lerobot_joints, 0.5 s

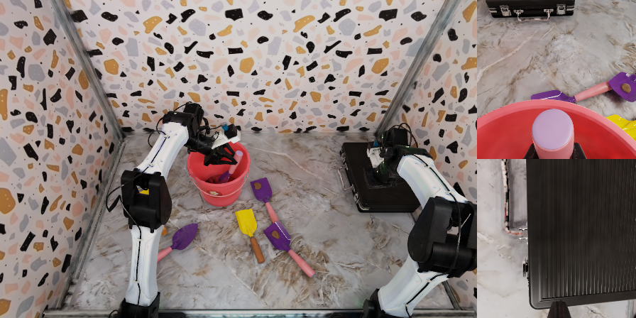R joints -10 103 82 -50 6 -14, 397 -401 135, 33 -17 -93, 0 -98 18, 0. L joints -12 133 129 -75 55 74, 442 73 206, -4 -83 -56, -100 4 1, 20. Camera -132 58 876, 65 0 -76, 0 -100 0
{"right_j1.pos": -10.3, "right_j2.pos": 102.5, "right_j3.pos": 82.3, "right_j4.pos": -50.2, "right_j5.pos": 6.3, "right_j6.pos": -14.3, "right_grip.pos": 0, "left_j1.pos": -12.4, "left_j2.pos": 133.0, "left_j3.pos": 129.2, "left_j4.pos": -75.4, "left_j5.pos": 54.6, "left_j6.pos": 73.7, "left_grip.pos": 22}

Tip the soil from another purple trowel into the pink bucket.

{"right_j1.pos": -10.3, "right_j2.pos": 102.5, "right_j3.pos": 82.3, "right_j4.pos": -50.2, "right_j5.pos": 6.3, "right_j6.pos": -14.3, "right_grip.pos": 0, "left_j1.pos": -15.1, "left_j2.pos": 126.5, "left_j3.pos": 124.0, "left_j4.pos": -70.9, "left_j5.pos": 45.4, "left_j6.pos": 75.3, "left_grip.pos": 0}
